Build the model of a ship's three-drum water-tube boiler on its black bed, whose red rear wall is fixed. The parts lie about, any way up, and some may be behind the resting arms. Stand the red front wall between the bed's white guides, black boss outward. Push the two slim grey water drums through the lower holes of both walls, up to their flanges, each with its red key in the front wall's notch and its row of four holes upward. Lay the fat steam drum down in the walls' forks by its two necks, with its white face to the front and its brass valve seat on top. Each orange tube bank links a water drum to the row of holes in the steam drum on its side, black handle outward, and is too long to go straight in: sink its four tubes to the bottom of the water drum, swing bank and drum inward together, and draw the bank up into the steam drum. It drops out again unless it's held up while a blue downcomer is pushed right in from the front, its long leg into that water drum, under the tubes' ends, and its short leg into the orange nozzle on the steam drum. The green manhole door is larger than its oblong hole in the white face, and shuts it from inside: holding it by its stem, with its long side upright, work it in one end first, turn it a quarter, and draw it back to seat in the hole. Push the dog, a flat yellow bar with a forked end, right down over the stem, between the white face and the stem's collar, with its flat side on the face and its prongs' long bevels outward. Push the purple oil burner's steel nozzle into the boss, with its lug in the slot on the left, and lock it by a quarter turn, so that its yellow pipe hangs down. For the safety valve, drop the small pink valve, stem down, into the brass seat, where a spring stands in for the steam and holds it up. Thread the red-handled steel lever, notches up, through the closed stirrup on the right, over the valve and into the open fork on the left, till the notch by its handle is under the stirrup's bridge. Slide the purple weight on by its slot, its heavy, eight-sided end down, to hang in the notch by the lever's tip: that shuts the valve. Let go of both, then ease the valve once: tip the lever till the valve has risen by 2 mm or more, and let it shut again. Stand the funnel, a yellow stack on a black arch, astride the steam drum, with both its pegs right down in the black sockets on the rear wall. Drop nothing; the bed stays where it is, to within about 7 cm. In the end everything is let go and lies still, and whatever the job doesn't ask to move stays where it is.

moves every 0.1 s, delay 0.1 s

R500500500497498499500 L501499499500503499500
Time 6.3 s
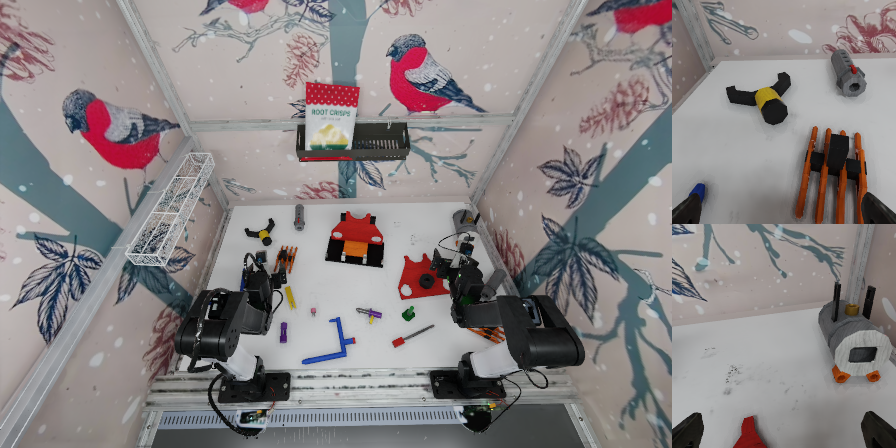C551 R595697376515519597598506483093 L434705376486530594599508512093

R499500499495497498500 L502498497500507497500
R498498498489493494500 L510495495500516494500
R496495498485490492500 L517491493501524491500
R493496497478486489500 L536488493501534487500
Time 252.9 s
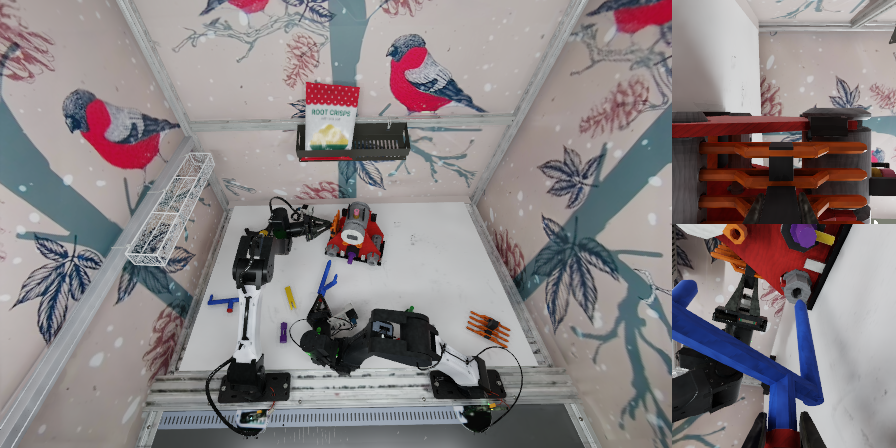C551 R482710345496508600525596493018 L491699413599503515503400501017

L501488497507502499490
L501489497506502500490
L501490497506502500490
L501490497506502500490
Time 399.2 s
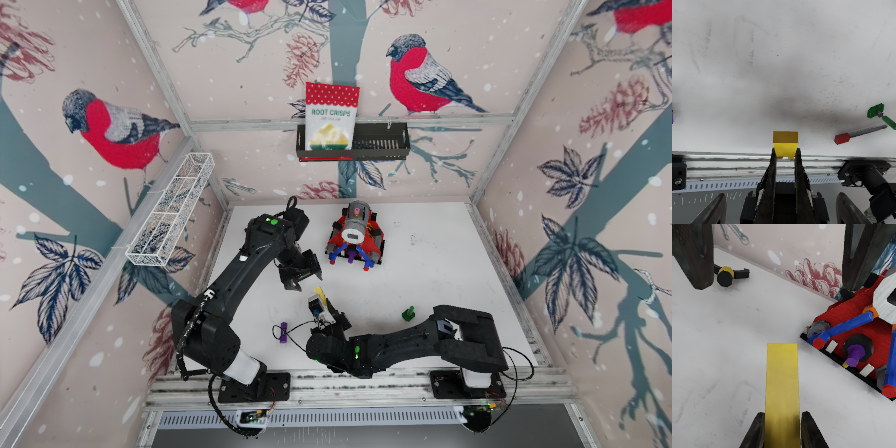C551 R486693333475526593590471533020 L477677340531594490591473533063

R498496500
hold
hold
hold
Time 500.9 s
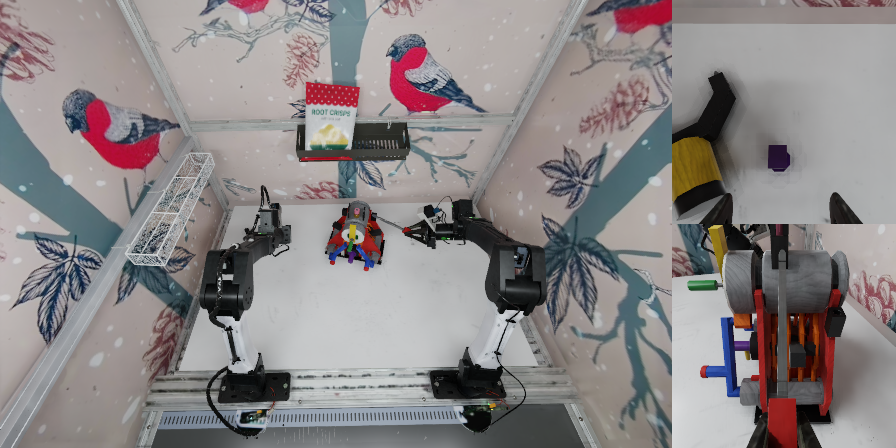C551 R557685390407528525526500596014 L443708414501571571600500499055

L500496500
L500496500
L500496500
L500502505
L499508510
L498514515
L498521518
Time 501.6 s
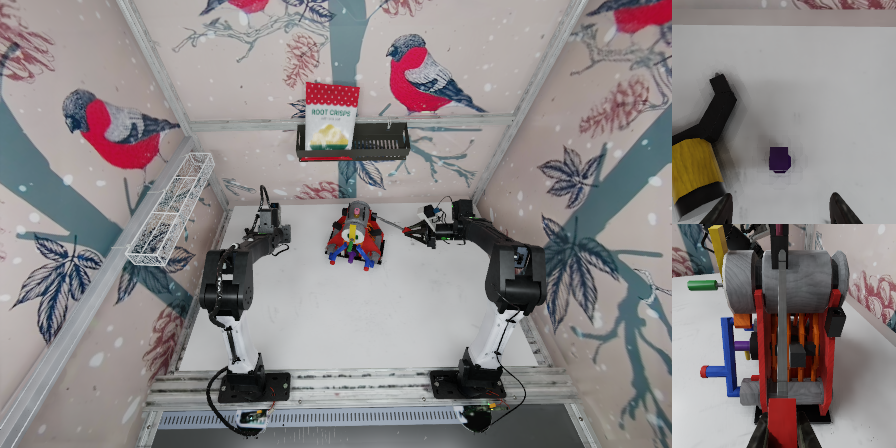C551 R557685390407528525526500596014 L442708415501570571600499499055

L498526517
L499526516
L500520516
L500516515
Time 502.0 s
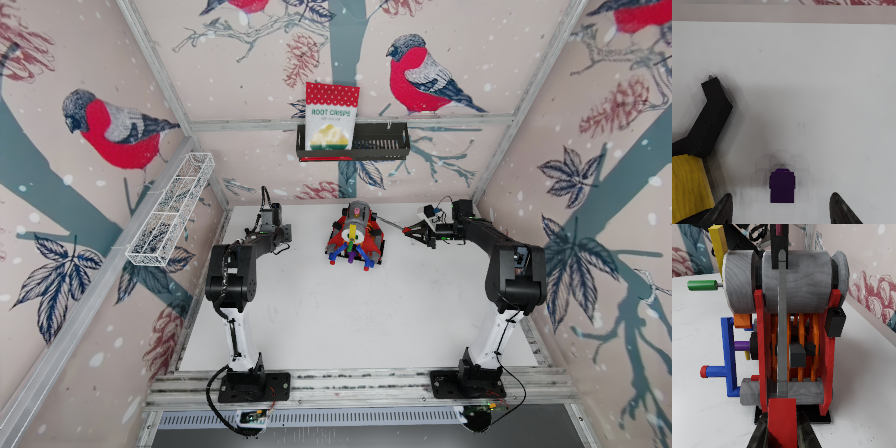C551 R557685390407528525526500596014 L442714419501571571600499499055

L500512511
L500510507
L500509504
L500509503
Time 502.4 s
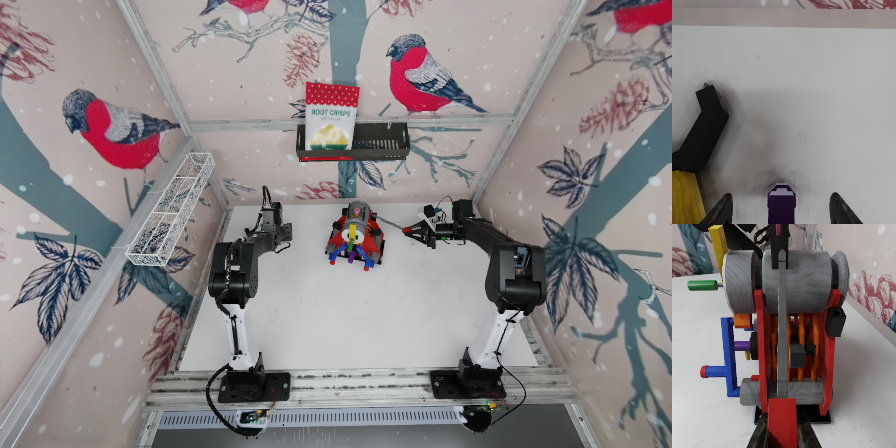C551 R557685390407528525526500596014 L442715421501570571600499499055

L500510503
L500510503
L500510503
L500510503
L500510503
L500509502
L500506501
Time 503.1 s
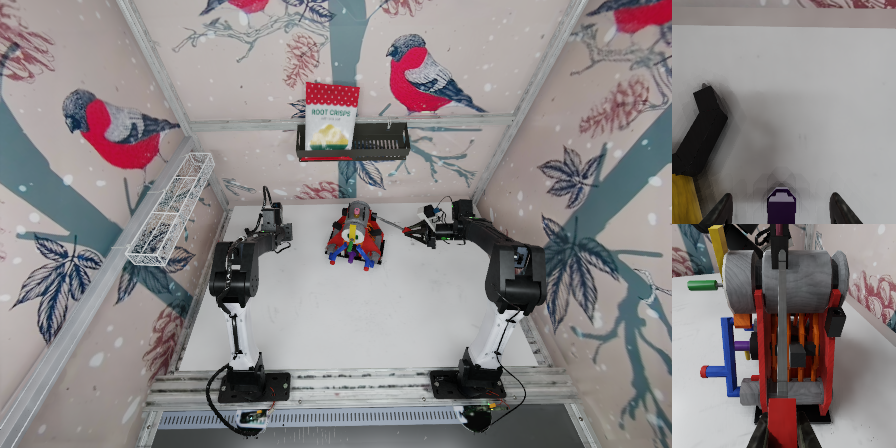C551 R557685390407528525526500596014 L442716422501570571600499499055

hold
hold
hold
hold
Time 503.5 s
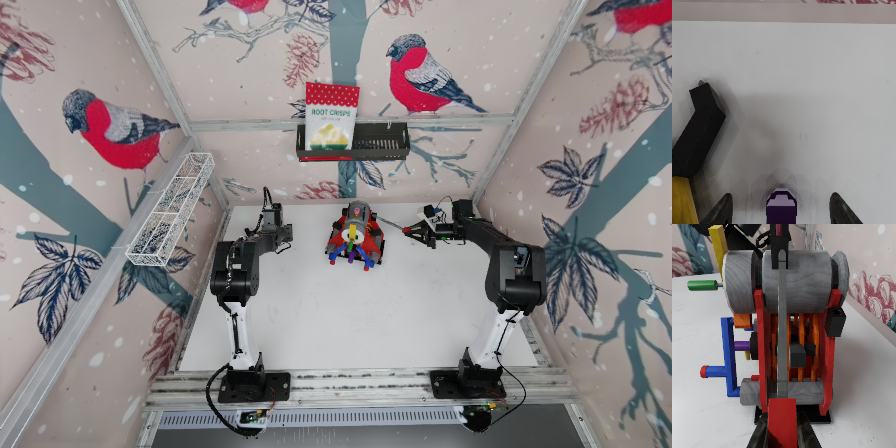C551 R557685390407528525526500596014 L442717422501570571600499499055

hold
hold
L500500499499500500460
L500501499499500500460
L500501499499500500469
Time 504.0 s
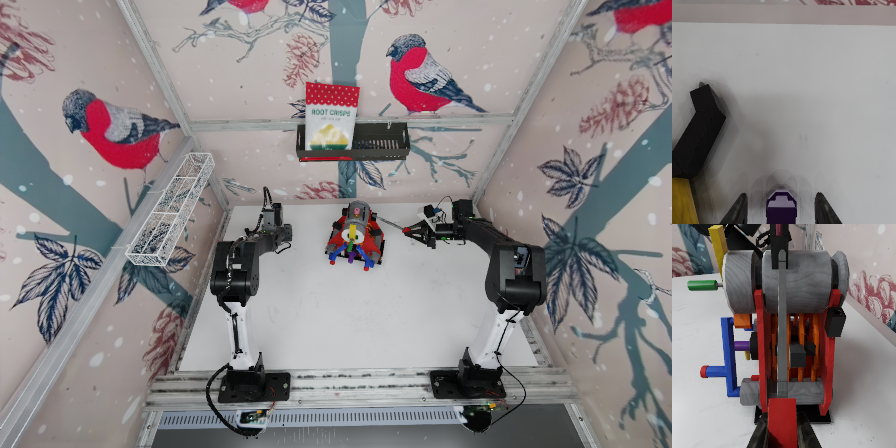C551 R557685390407528525526500596014 L442717423501570571600499499027

L500501498499500500489
L500502498499500500493
L500502498499500500493
L500502498499500500493
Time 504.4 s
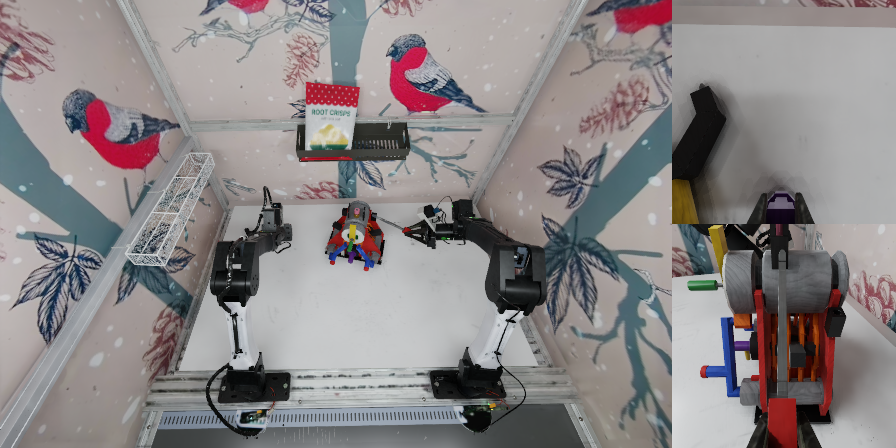C551 R557685390407528525526500596014 L442717423501570572600499499014

L500502498
L500502498
L500502498
L500502498
L500502498
L500502498
L500502498
L500502498
L500502498
L500502498
L500502498
L500502498
L500502498
L500502498
L500502498
L500502498
L500502498
L500502498
L500502498
L500502498
L500502498
L500502498
L500501499
L500502499
L500502498
L500493498
L500483498
L510465493
L520448488
L537430484503505499490
L550414485510510498490
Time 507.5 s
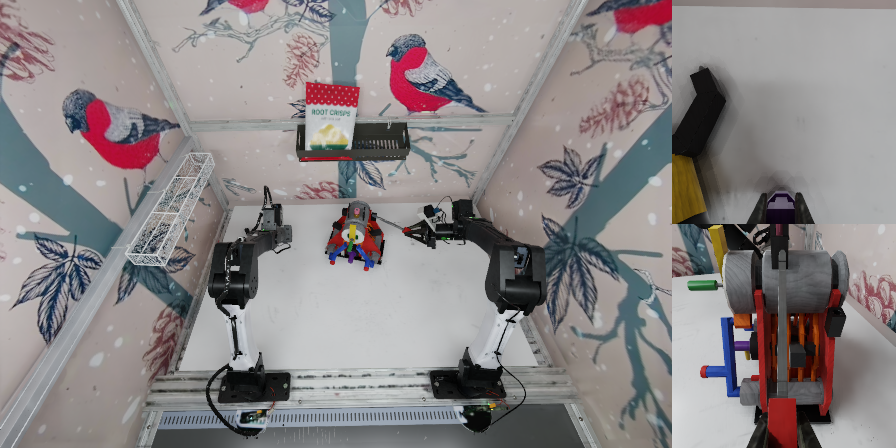C551 R557685390407528525526500596014 L444715418501575566600499499014

L558408485517521494490
L558413482520530492490
L560423477520537491490
L563428476521541491490
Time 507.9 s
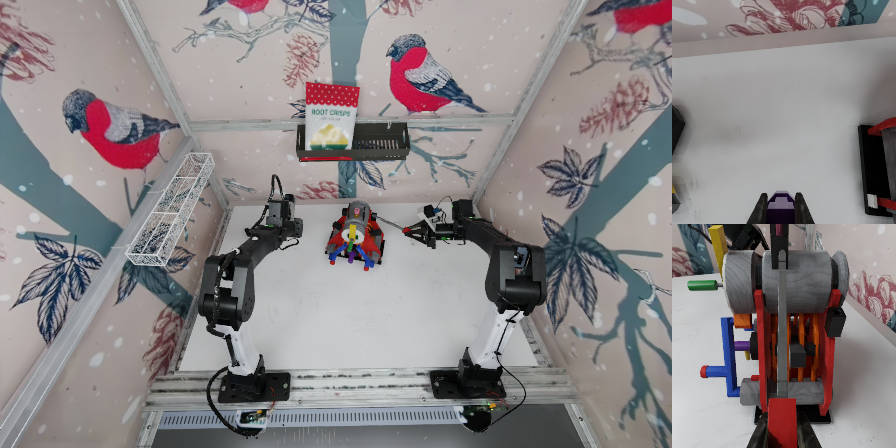C551 R557685390407528525526500596014 L460693410519568571597495478014

L569426476523543490490
L571421475524544489490
L566422476525542489490
L560424478524539489490
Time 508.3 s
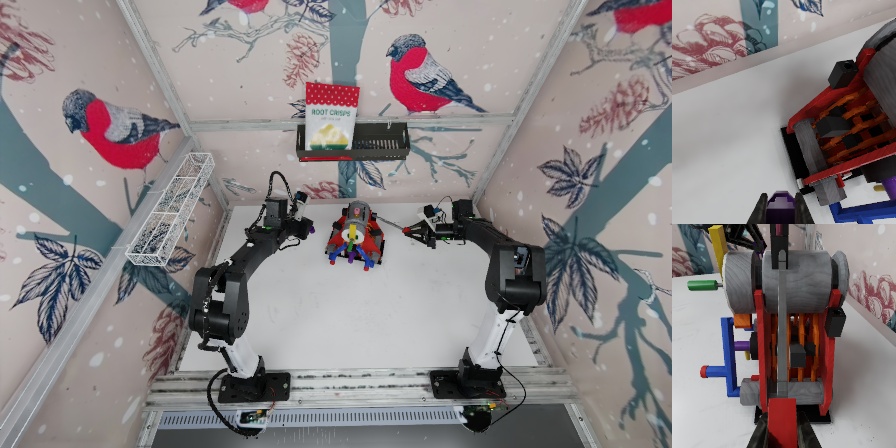C551 R557685390407528525526500596014 L476681402551557564582490443014

L550426482523534490490
L543426485523530491490
L533437488520523492490
L525450489516518494490
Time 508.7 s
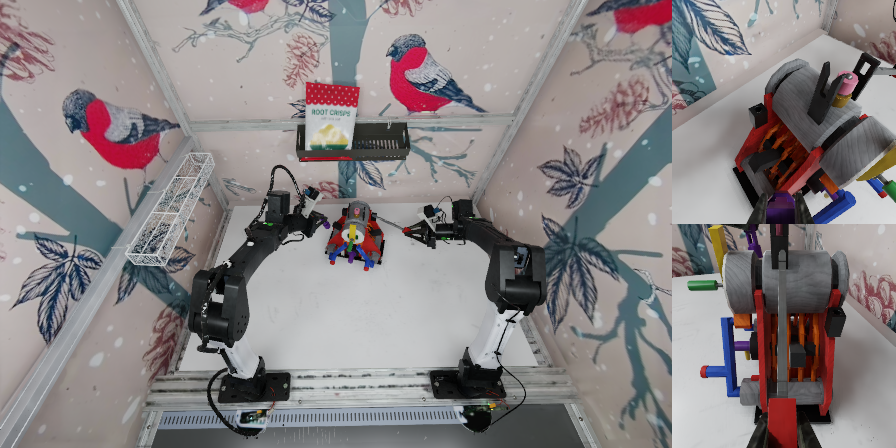C551 R557685390407528525526500596014 L489669397573545552561492421014

L517461492513513495490
L513465495511509496490
L510468498510506497490
L509469499510505497490
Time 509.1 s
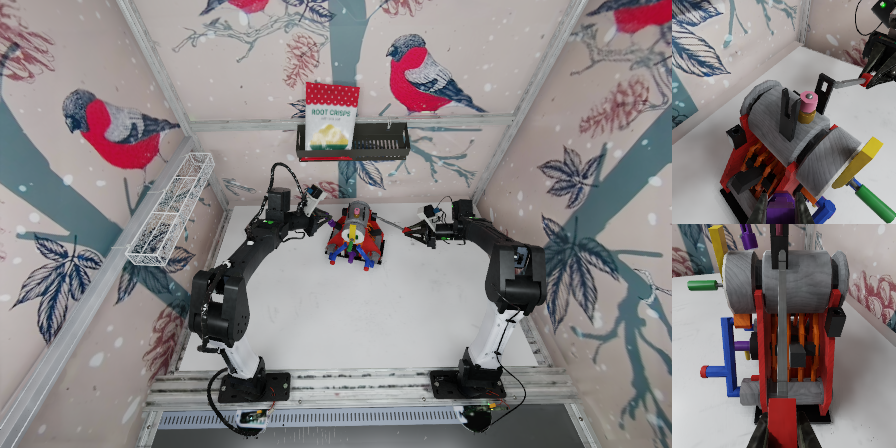C551 R557685390407528525526500596014 L492666395579540546552493415014

L508470500509504497490
L508470500509504497490
L508470500509503497490
L507471500509503498490
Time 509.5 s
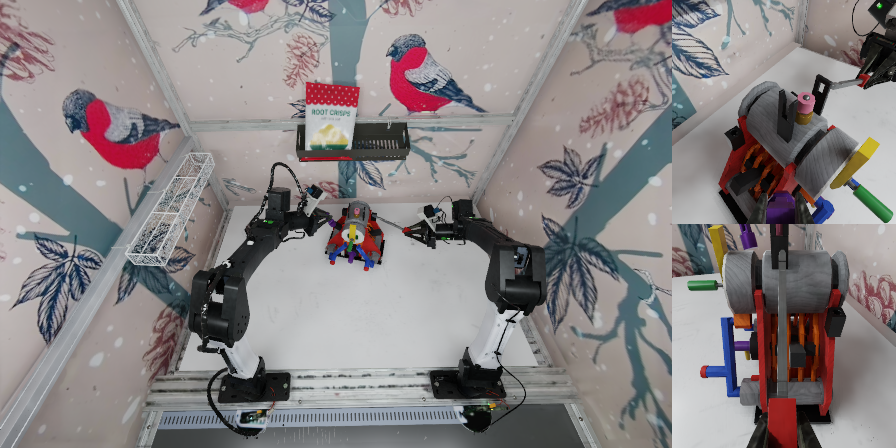C551 R557685390407528525526500597014 L492665394580540545552494415014

L507471500509503498490
L507471501509503498490
L507470501509503497490
L507470501510503497490
L507470501510503497490
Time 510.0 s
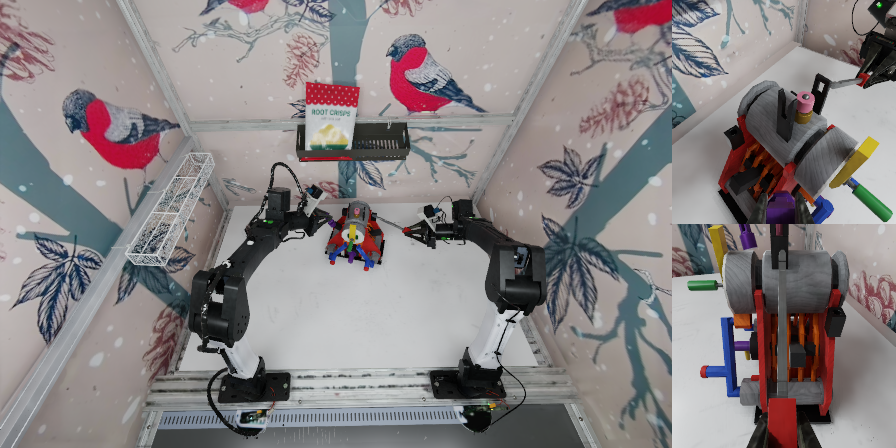C551 R557685390407528525526500596014 L492665394580540545552493415014

L507470501510503497490
L507470501510503497490
L507470501510503497490
L507471501509503497490
L505476500508502498490
L503484499505501499490
L501490498503501500490
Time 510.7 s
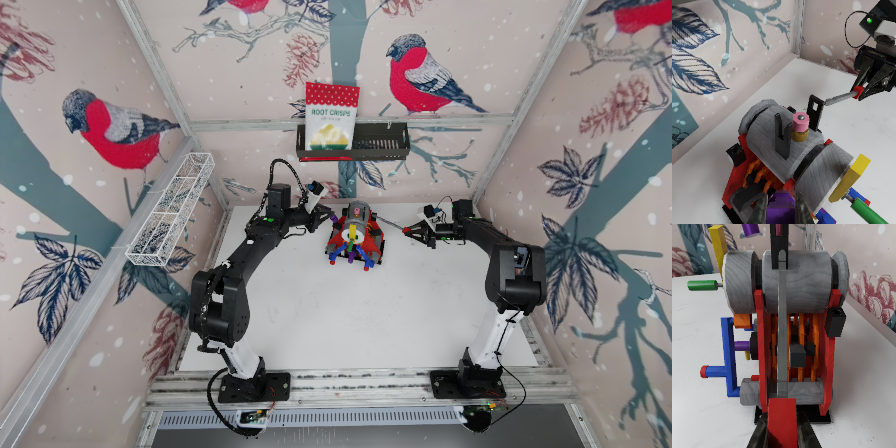C551 R557685390407528525526500596014 L494661395581536545550497413014

L500491499
L500491499
L500492498
L500494498
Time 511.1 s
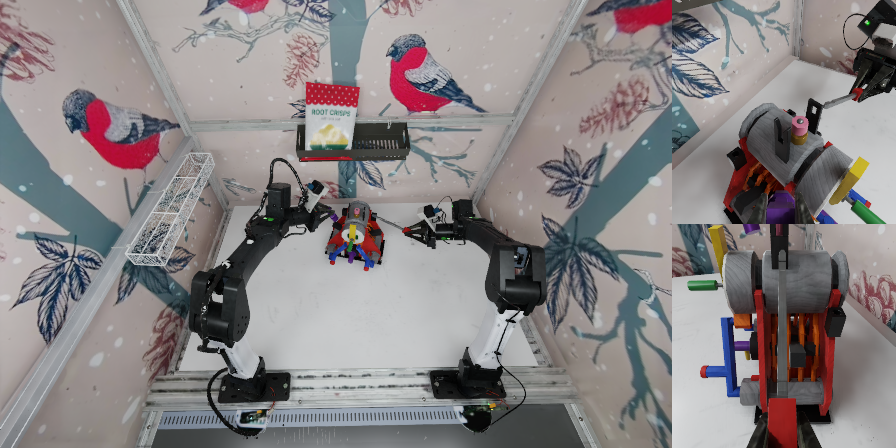C551 R557685390407528525526500596014 L494660395582535545549498413014

L499494498
L499494498
R496498500 L500494498
R493497501 L500494498
R491496502501500501490 L499494498
R488495502 L499494498
R486494501 L500494498
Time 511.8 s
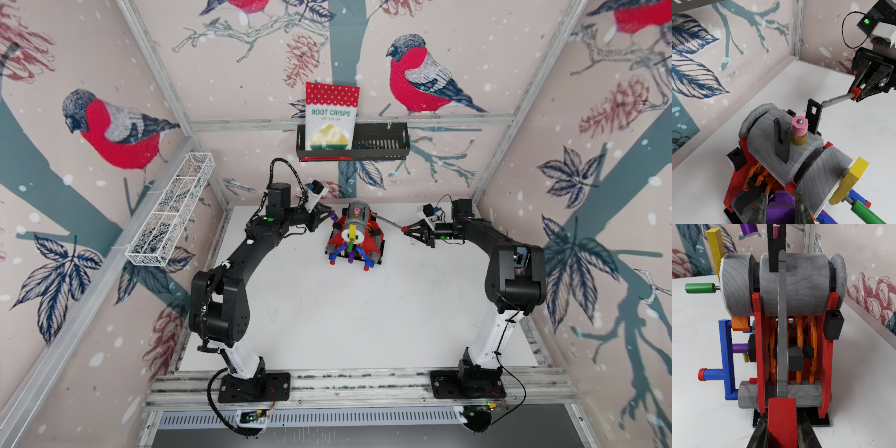C551 R556685391407527525526501596014 L494659395582535545549498413014

R486492501 L500494498
R487492501502500500490 L500494498
R489492502 L499494498
R493494502 L499494498
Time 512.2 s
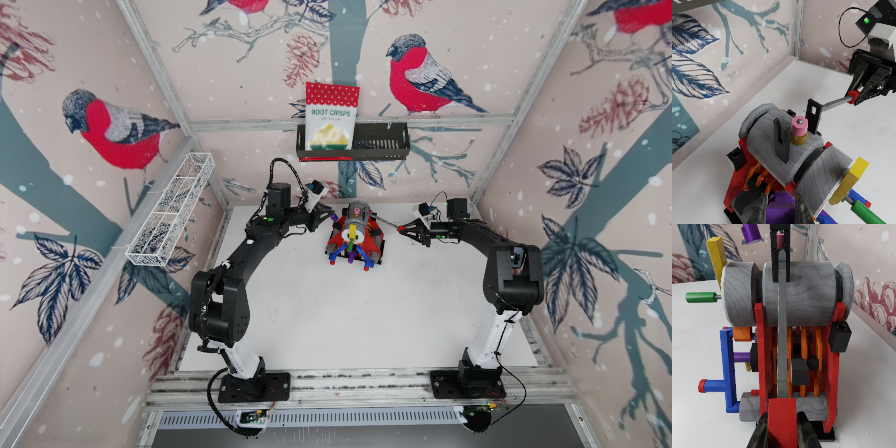C551 R552684392407526524525501597014 L494659395582535545549498413014

R496495501 L499495498
R498496501 L499495498
R498497500 L500495498
R498497500 L500495498
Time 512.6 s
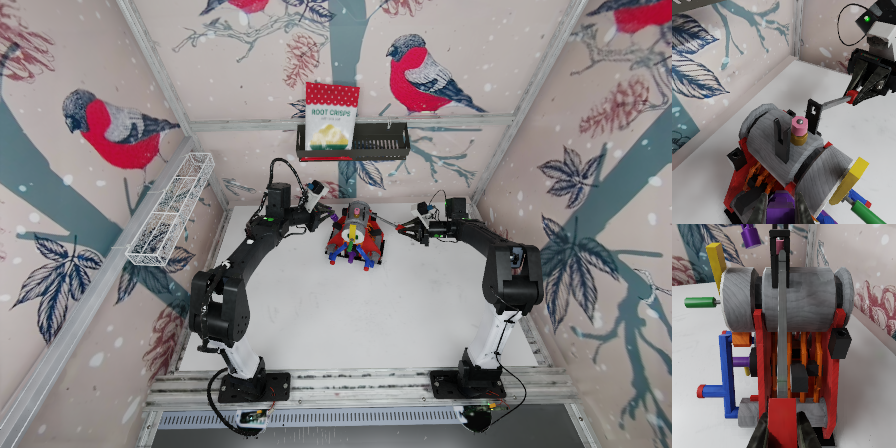C551 R551683392406525524525501597014 L494659395582535545549499413014

R498497500 L499495498
R498497499 L499495498
R498497499 L499495498
R498497499 L500495498
R498498499 L500495498
R498498499 L500495498
R498498500 L499495498
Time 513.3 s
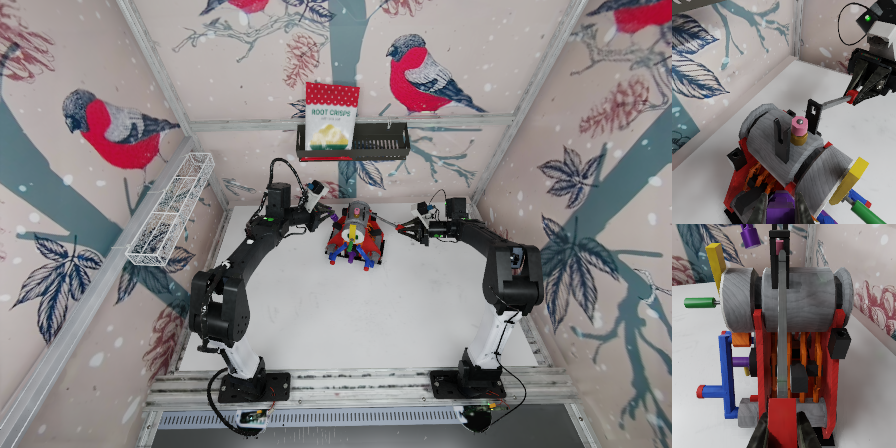C551 R551683392407526524525501597014 L494659395582535545549499413014

R499498500 L499495498
L499495499
L500497499
L500498499
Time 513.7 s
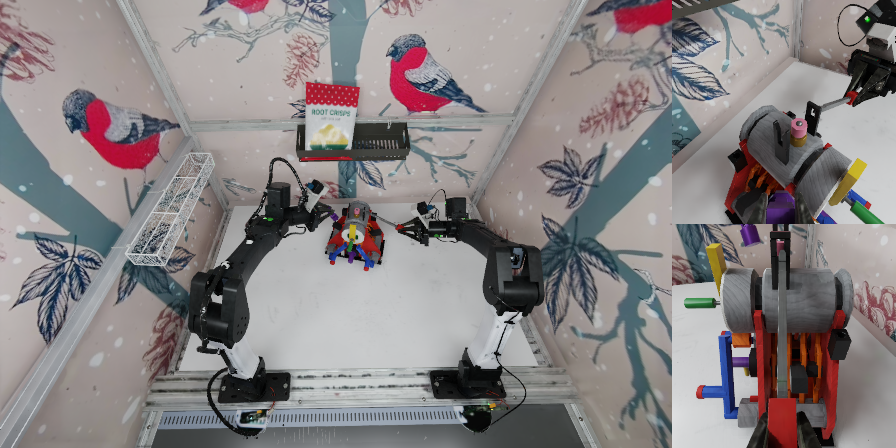C551 R551683392407526525526500597014 L494659395582535546549499413014

hold
hold
hold
hold
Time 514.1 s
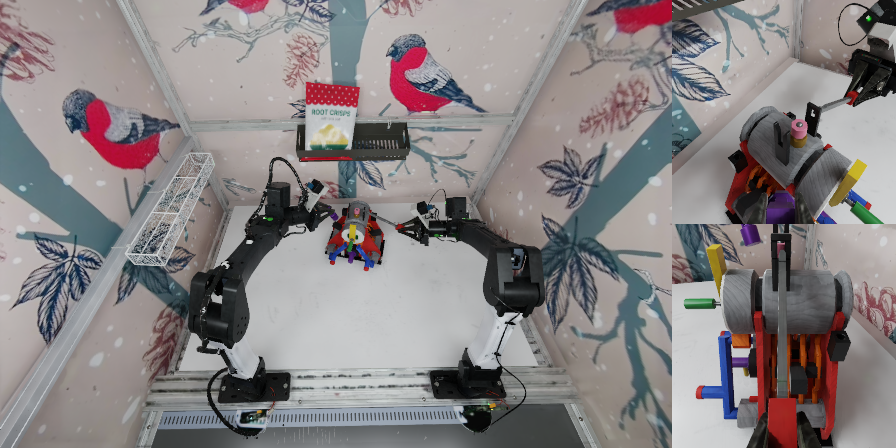C551 R551682392407526525526499597014 L494658395582535546549499413014

hold
hold
hold
hold
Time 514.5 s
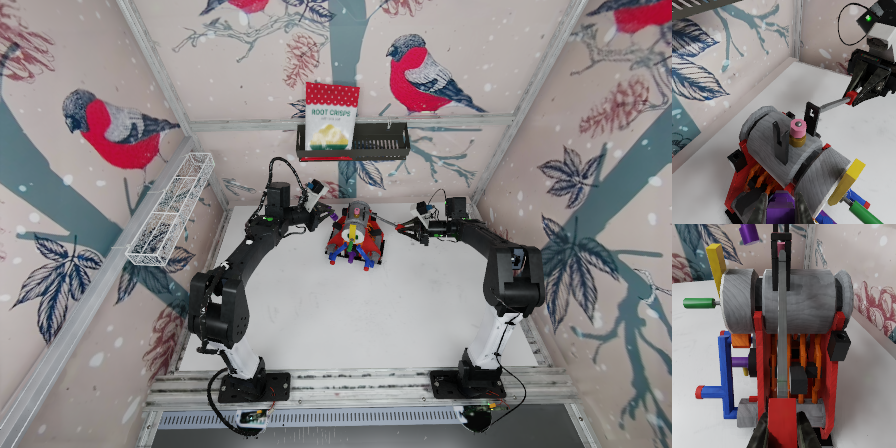C551 R551682392407527525526499597014 L494658394582535546549499413014

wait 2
R497499501
R494498501
R492497501500500501490
R492496501
R494496502
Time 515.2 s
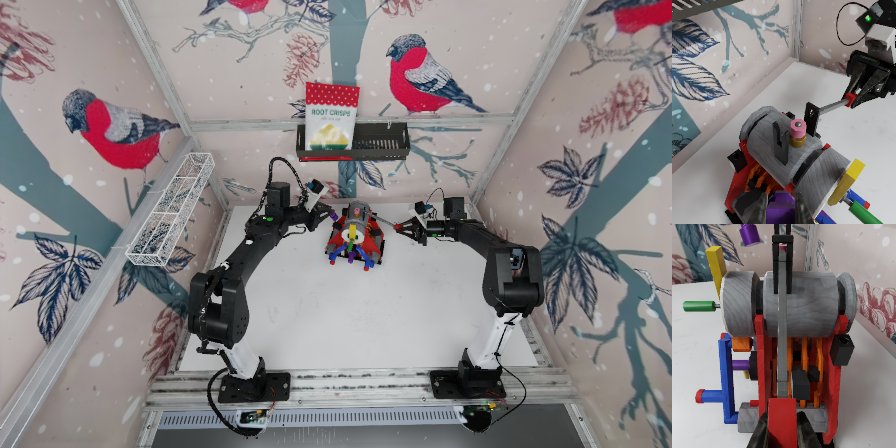C551 R549682392407526525526500597014 L494658394582535546549499413014

R493495503
R493495503
R494495503
R493495503
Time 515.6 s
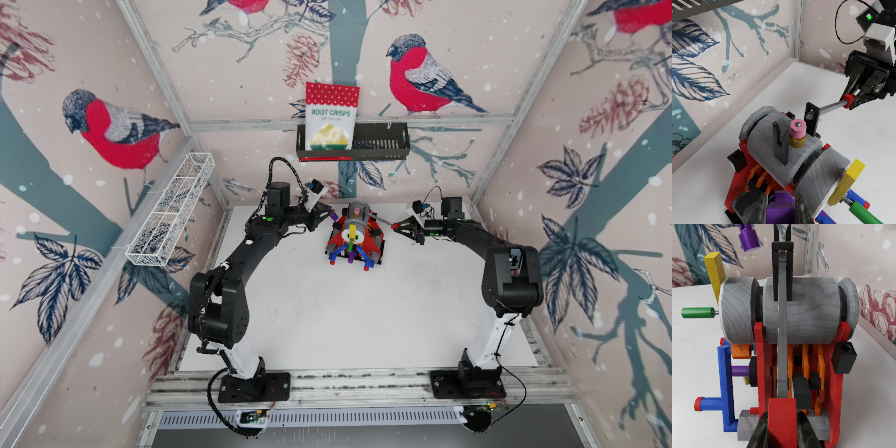C551 R547681393407526525526500597014 L494658394582535546549499413014

R492494503
R492494503
R492494504
R492494504
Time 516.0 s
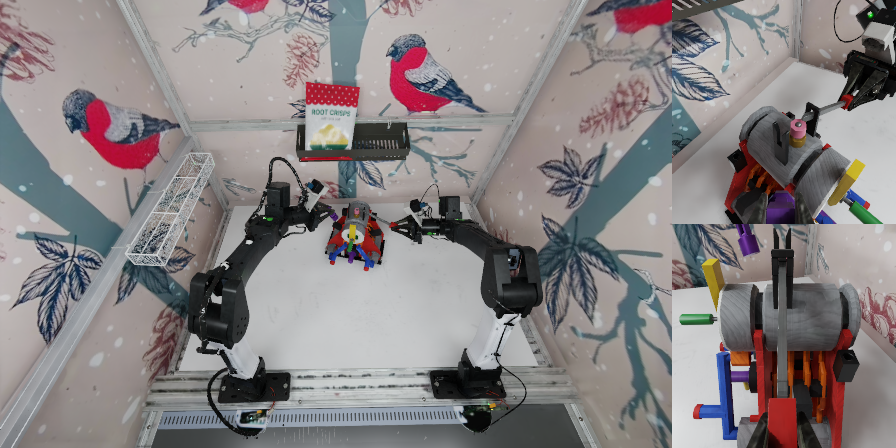C551 R545680393407526525526500597014 L494658394582535546549499413014

R492494504
R491494504
R490493504
R491493505
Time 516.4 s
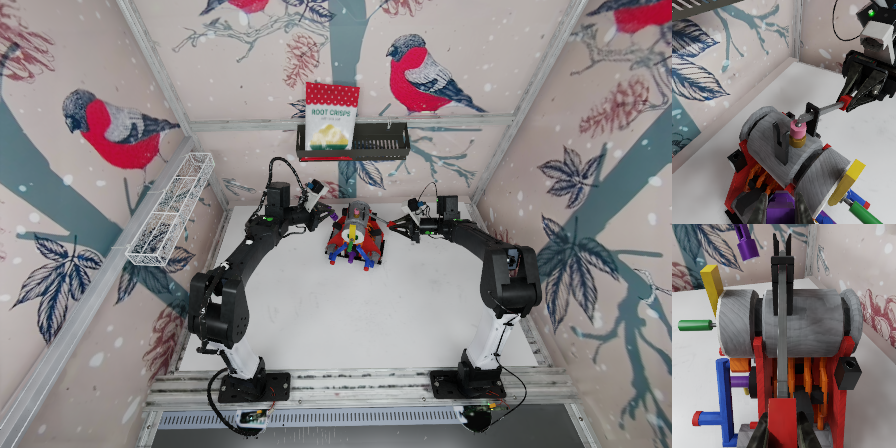C551 R543680393407525525526501597014 L494658394582535546549499413014

R490493505
R489493505
R490493505
R490493505
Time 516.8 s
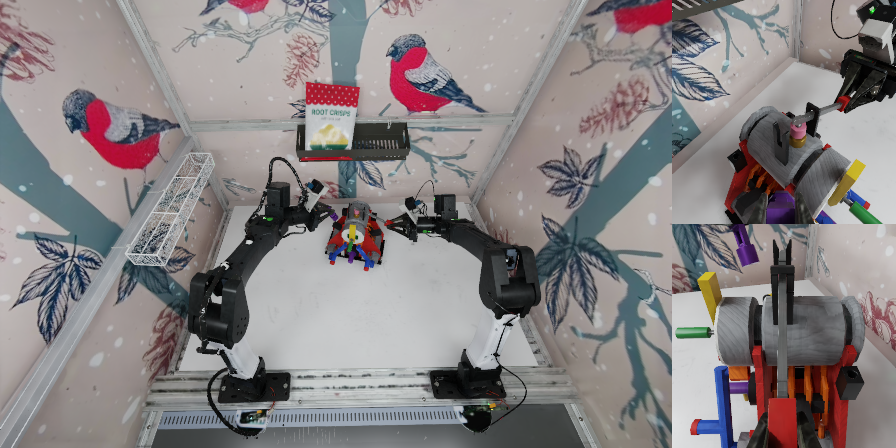C551 R541679394407526525526501597014 L494658394582535546549499413014

R490493505
R490493505
R489493505
R489493505
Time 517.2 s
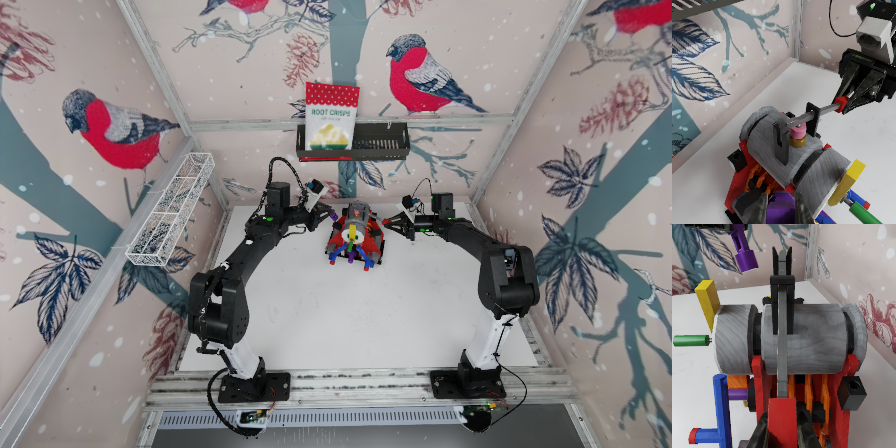C551 R539678394407526525526501596014 L494658394582535546549499413014

R490493505
R490493505
R489493505
R489494505
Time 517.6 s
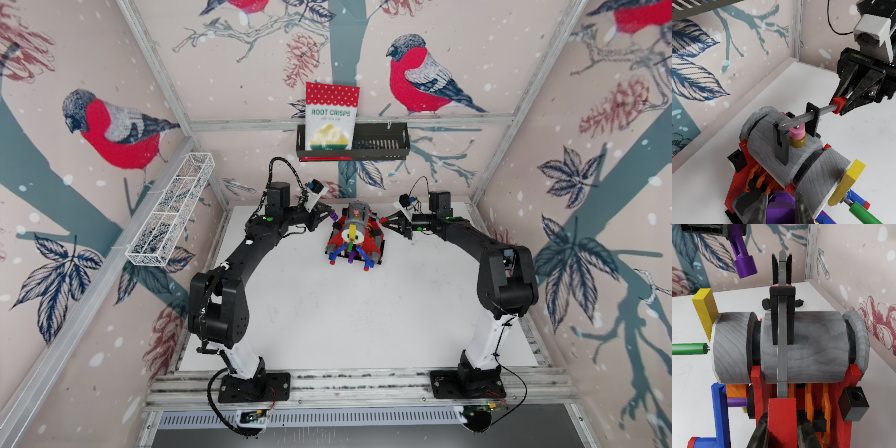C551 R537677395407526526527501596014 L494658394582535546549499413014

R489493506
R489493506
R489494506
R489494506
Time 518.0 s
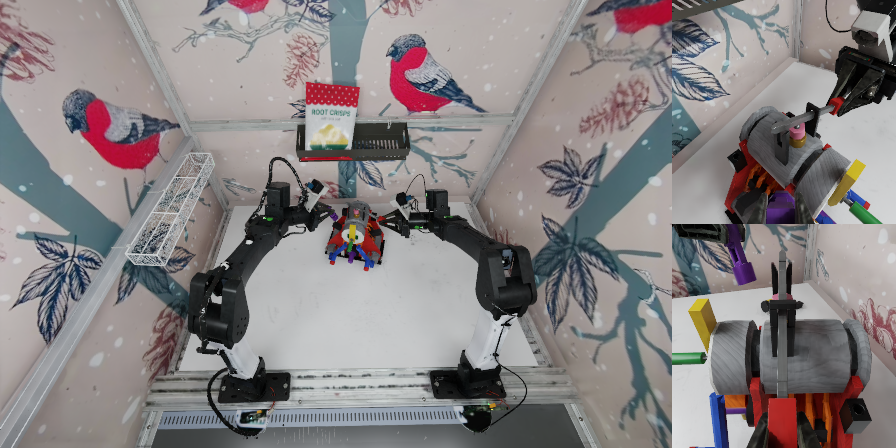C551 R534675396407527526527501596014 L494658394582535546549499413014

R489494506
R489495506
R489495506
R488496506
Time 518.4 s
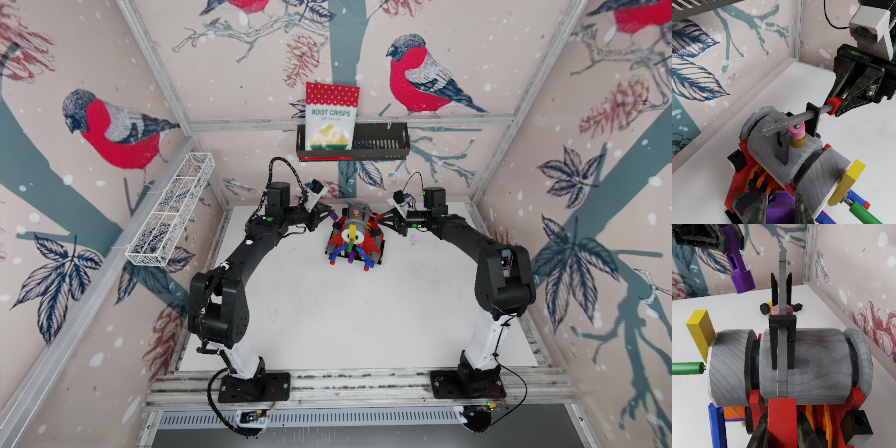C551 R532674396407527526528500596014 L494658394582535546549499413014

R488496506502498501490
R487497506502498501490
R487497506501497501490
R487497506501497502490
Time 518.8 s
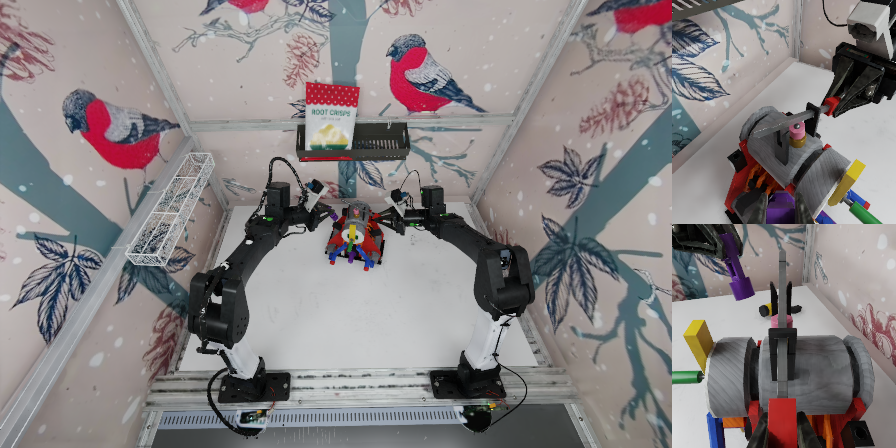C551 R530672397408527527528500596014 L494658394582535546549499413014

R487497506501497502490
R487497506501498502490
R487497506502497501490
R486496507502497501490
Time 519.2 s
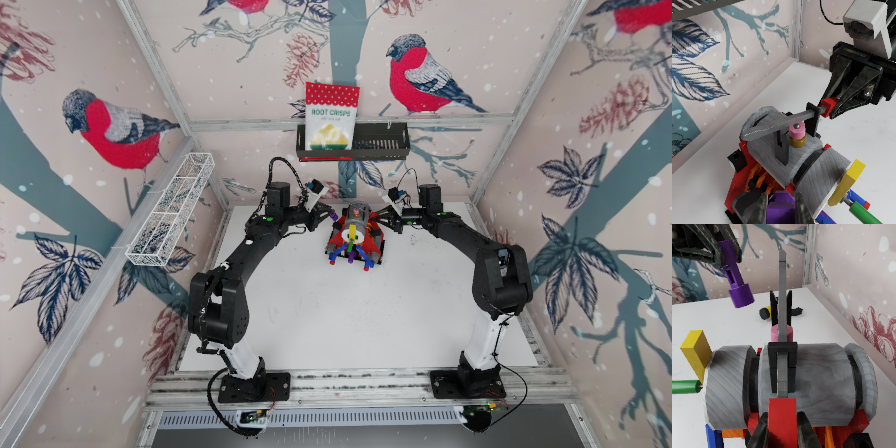C551 R529672397408527527528501596014 L494658394582535546549499413014

R486496507502497501490
R488497506
R492499505
R494500504
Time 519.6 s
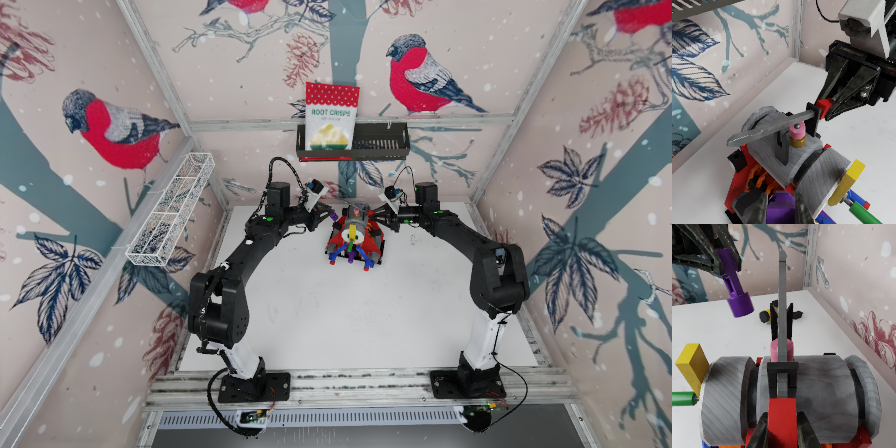C551 R526670398407527527527500596014 L494658394582535546549499413014

R494500504
R494500504
R494500504
R494500504
R494500504
R496501504
R499502503
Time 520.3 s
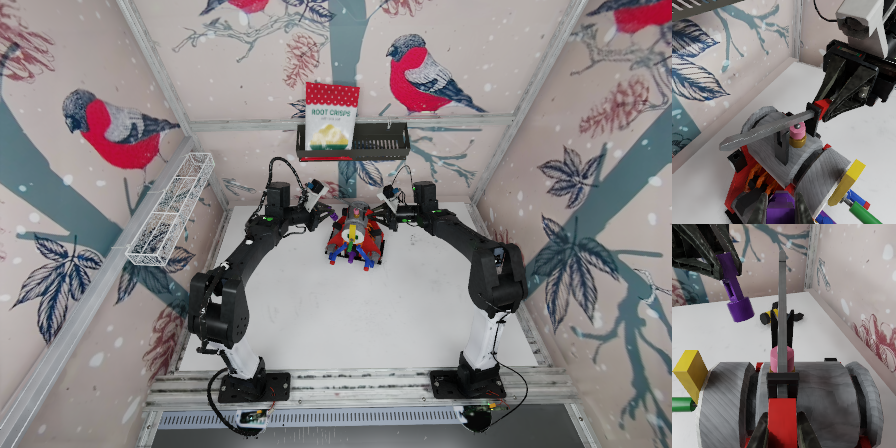C551 R524670399407527526526499596014 L494658394582535546549499413014

R500502502
R501503502
R501503502
R501503502
R500502502
R501502502
R501503502
R501503502
R501503502
R501503502
R501502502
R501502502
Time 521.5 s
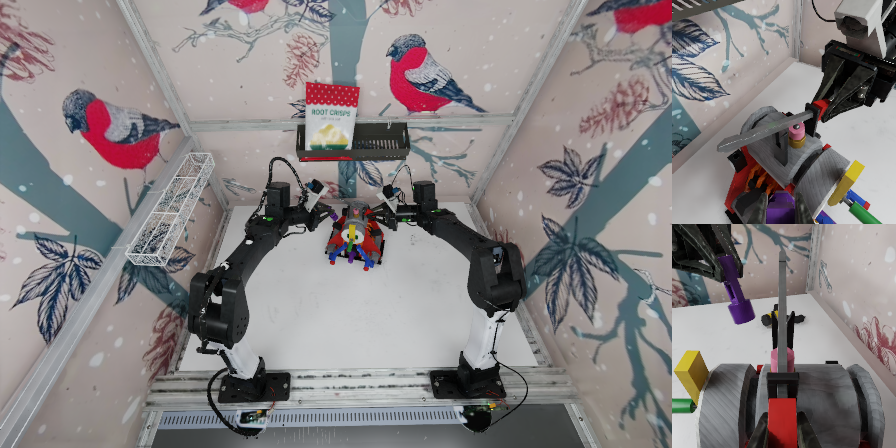C551 R524670399407526525525499597014 L494658394582535546549499413014

R501502502
R501502502
R501503502
R501502502
R501502501
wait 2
R501501501499501498490
R501500501499501496490
R501500501499502495490
R501500501499502493490
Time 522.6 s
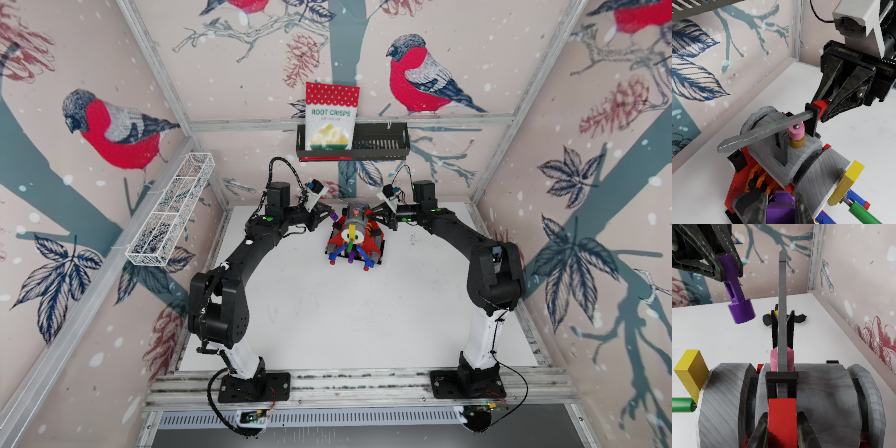C551 R524670399407527524524500597014 L494658394582535546549499413014

R502500501499502492490
R502499501499502491490
R502500501500503491490
R502500501500503491490
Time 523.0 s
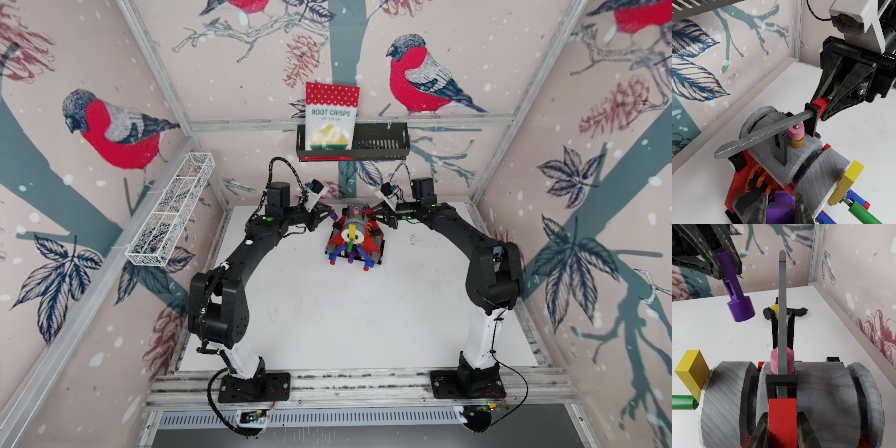C551 R524669399408531523524501597014 L494658394582535546549499413014

R503500501500503490490
R503500501499502490490
R503500501499502490490
R503500500499502490490
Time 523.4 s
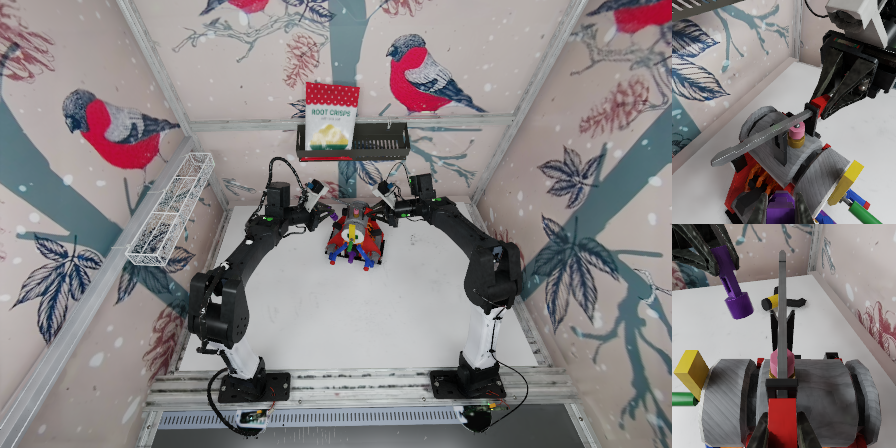C551 R524668399410538523525500597014 L494658394582535546549499413014

R503500500499502490490
R503499500499502490490
R503499500499502490490
R503499500500501490490
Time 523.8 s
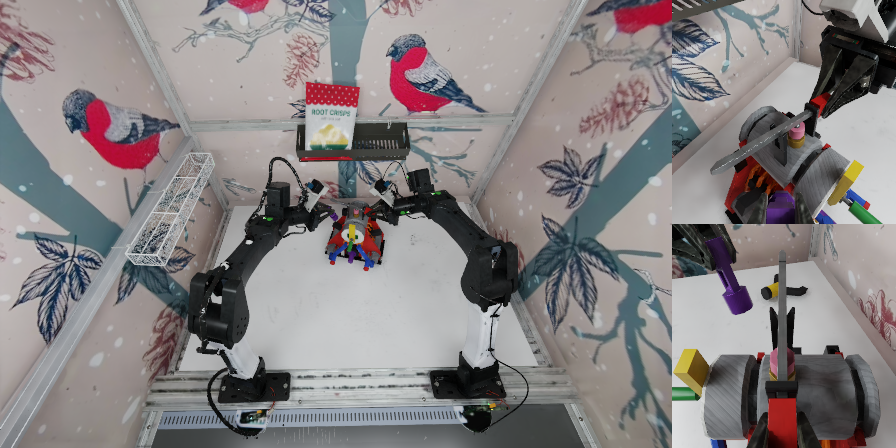C551 R524668399414546522525501597014 L494658394582535546549499413014

R503499501500501490490
R504499501500501490490
R504499500500501490490
R504499500500501489490
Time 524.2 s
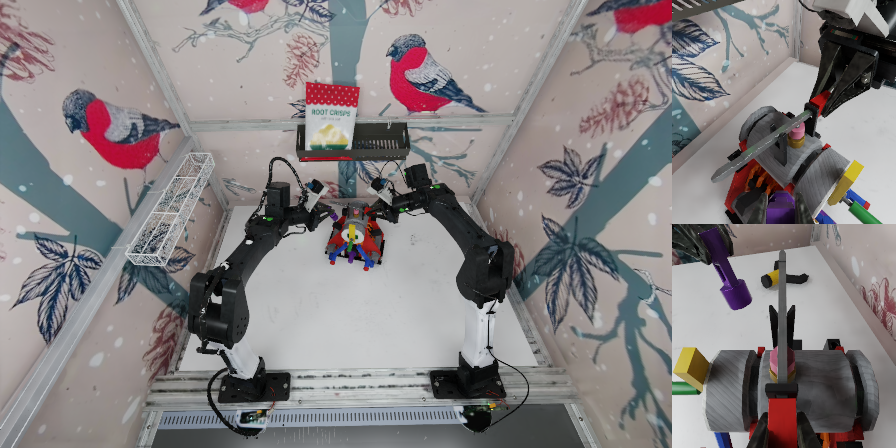C551 R524668399418553521525501597014 L494658394582535546549499413014

R504499500500501489490 L491501501498495501490
R504499500500502489490 L482502502496491502490
R505500500500502491490 L470499511491481505490
R505500500500501492490 L460497520487472508490
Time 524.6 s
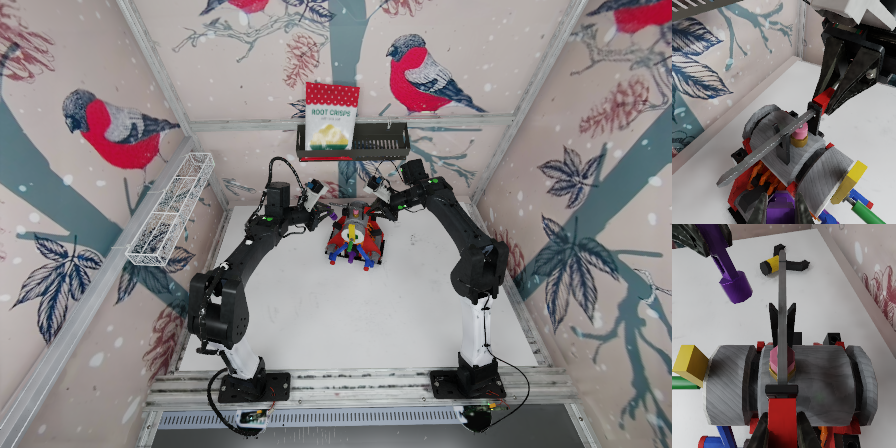C551 R524667399422560520525501597014 L493658395580536548552499414014

R505500500500501494490 L462494534483464510490
R504500500501501496490 L469493542481460510490
R504500500501501497490 L480509540478460510490
R504500500501501497490 L489533533475462510490
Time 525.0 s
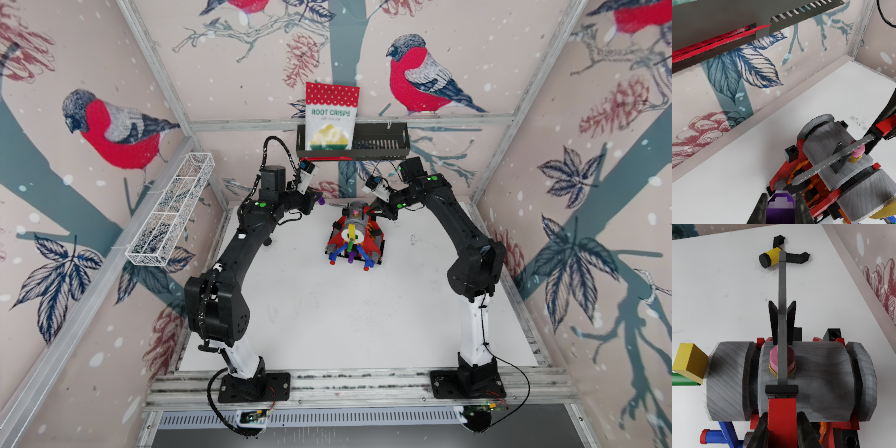C551 R524667399425563519525501597014 L485646406559544568575499434014

R504500500501501497490 L491553518473466510490
R504500500501501497490 L488555510475468509490
R504501500501501497490 L487547502481474508490
R504500500 L488537499486479506490
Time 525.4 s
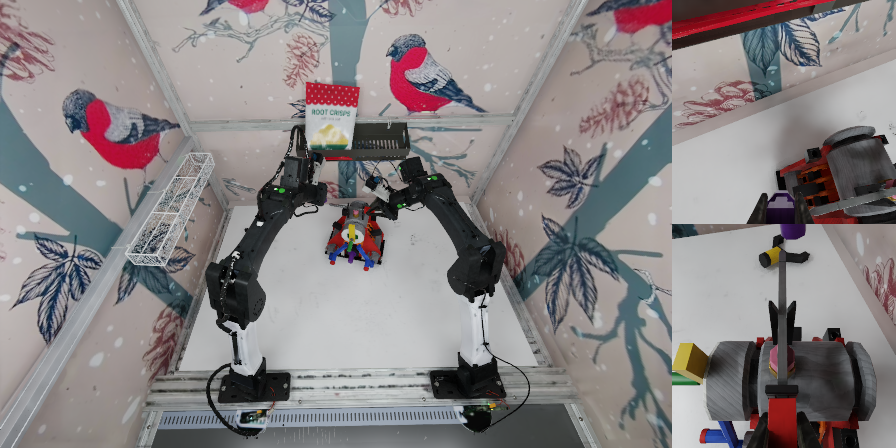C551 R524667399425563519525500597014 L487653412536560571591496458014

R504500500 L493527497491485504490
R504501500 L500521498494490503490
R504501500 L500518500495493502490
R504500500 L499518501495495502490
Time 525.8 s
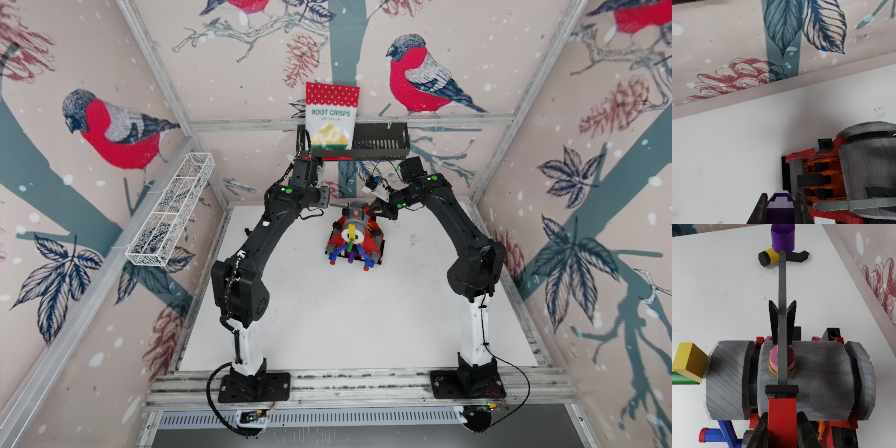C551 R524667399425563520525500597014 L487657411526565571595497469014

R504501500 L497518502495496502490
R504501500 L497517503496496502490
R504501500 L496517503496497502490
R504500500 L497517503496497502490
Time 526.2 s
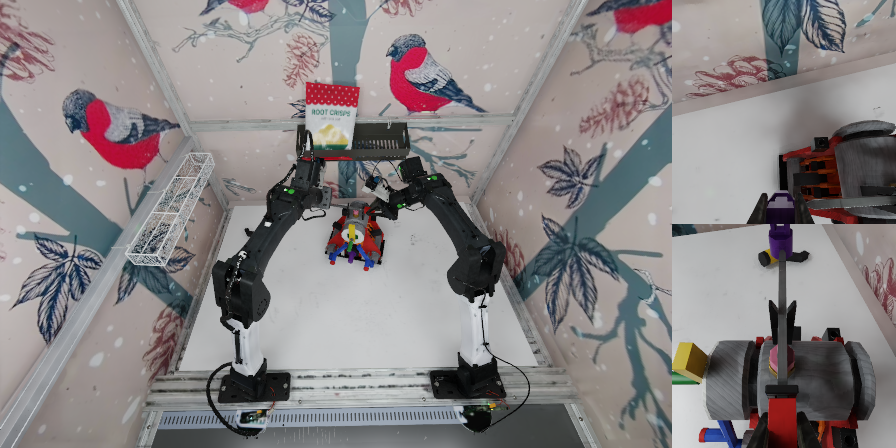C551 R524667399425563520525500597014 L487657410525566571595496470014

R504500500 L497517503496497502490
R503501500 L497517503496497502490
R503501500 L497517503496497502490
R504501500 L497517503496497502490
R504501500 L497517503496497502490
R503501500 L497515503496498502490
R503501500 L498510501497499502490
